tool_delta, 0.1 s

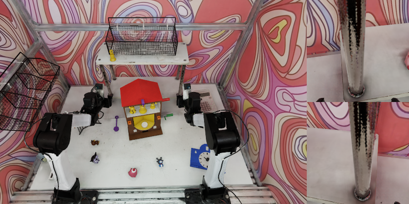R 176 743 660, -17 30 94, 98 -1 19, 58. L -295 746 661, 16 32 94, 99 0 -16, 59. Camera 873, 0 78 63, 100 1 0

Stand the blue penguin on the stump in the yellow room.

R500500500500500500501 L502500500500501500501
